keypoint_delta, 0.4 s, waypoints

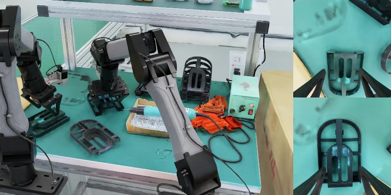R -136 636 1071, -11 93 36, 93 -3 36, 83. L -331 617 992, 15 97 20, 80 0 -60, 84. Camera 664, 0 50 87, 100 0 0

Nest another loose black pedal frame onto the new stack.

R492441427515496498456502492 L503521498507498493505500505
